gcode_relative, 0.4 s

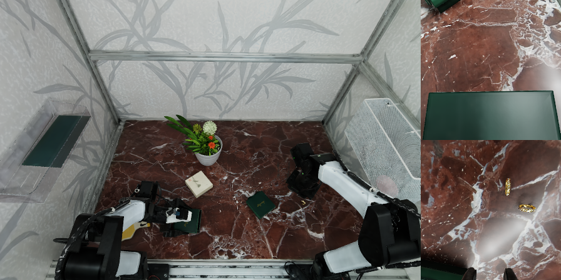R 272 -272 96, 10 -8 -99, -67 -74 -1, 23. L 175 154 51, 3 -82 -57, -98 8 -18, 84. Camera -114 75 885, 63 -1 -77, 0 -100 1

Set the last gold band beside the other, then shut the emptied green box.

T1 G91 G1 X0.8 Y-0.8 Z-0.1 A-0.2 B-0.3 C0.0 S23.7
T2 G91 G1 X-0.2 Y0.2 Z0.2 A0.0 B0.0 C0.0 S82.7
